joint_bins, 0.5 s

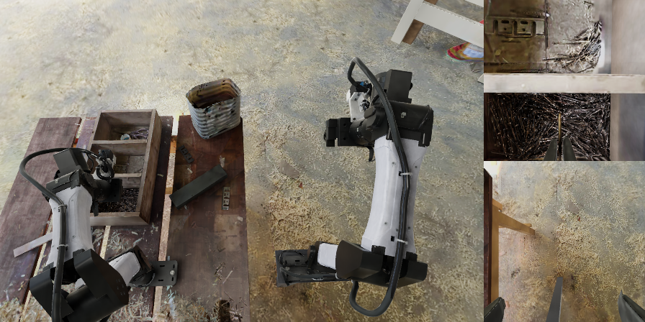R joints -14 78 99 -83 -6 -11, 279 -308 301, 48 0 -88, -2 -100 -1, 92. L joints 27 66 47 -51 10 27, 232 345 103, 37 0 -93, -2 -100 -1, 3. Camera -90 -29 866, 47 -2 -88, -4 -100 0

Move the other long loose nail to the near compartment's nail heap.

128 128 128 128 128 128 255 134 171 192 78 137 197 0
